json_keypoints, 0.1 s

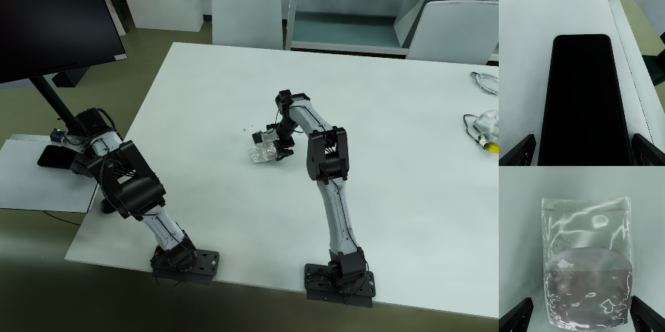R 455 -6 25, -3 26 -96, 92 39 8, 94. L 237 603 156, 3 78 -62, 100 1 7, 94. Camera -196 4 858, 55 8 -83, 13 -99 -1
{"right": {"points": [459.1, -37.6, 140.7, 402.9, -28.3, 20.7, 507.3, 16.6, 29.4]}, "left": {"points": [232.5, 508.8, 230.6, 293.3, 603.3, 159.8, 179.8, 602.2, 152.3]}}

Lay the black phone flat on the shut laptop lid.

{"right": {"points": [459.1, -31.6, 127.9, 403.5, -22.4, 7.5, 507.8, 23.3, 17.0]}, "left": {"points": [232.5, 476.5, 252.1, 291.5, 573.6, 183.2, 177.7, 569.8, 174.9]}}
